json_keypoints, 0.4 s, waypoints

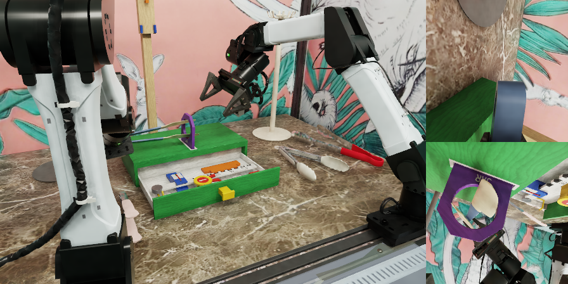R 422 -44 181, -11 79 -60, -93 -29 -22, 93. L 432 233 115, 86 2 -52, 51 9 85, 19. Camera -320 291 410, 84 -37 -38, -40 -91 0
{"right": {"points": [435.1, -139.1, 253.2, 474.9, -27.5, 193.6, 370.0, -60.7, 168.3]}, "left": {"points": [329.1, 230.5, 177.1, 441.8, 234.8, 131.7, 422.0, 231.2, 98.7]}}

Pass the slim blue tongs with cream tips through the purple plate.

{"right": {"points": [435.1, -139.2, 253.7, 475.0, -27.3, 194.5, 370.0, -60.8, 168.7]}, "left": {"points": [330.4, 215.9, 174.8, 438.4, 220.6, 121.7, 428.2, 218.8, 104.6]}}
